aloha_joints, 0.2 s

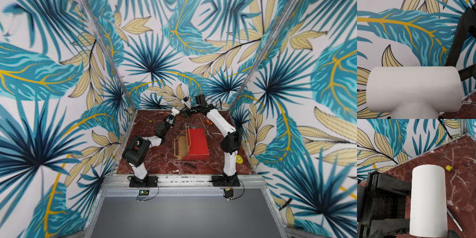R joints 25 118 119 -40 -51 -12, 428 36 303, 11 91 -40, 91 -25 -33, 55. L joints -25 100 45 67 3 18, 445 86 268, 86 -46 20, -39 -87 -32, 35. Camera -105 62 890, 63 -2 -78, -1 -100 2
[-0.434, 1.739, 0.792, 1.171, 0.050, 0.312, 0.38, 0.434, 2.060, 2.070, -0.693, -0.885, -0.211, 0.60]

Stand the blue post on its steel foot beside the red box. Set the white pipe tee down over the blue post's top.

[-0.434, 1.739, 0.792, 1.171, 0.050, 0.312, 0.00, 0.452, 2.096, 2.095, -0.660, -0.831, -0.189, 0.60]
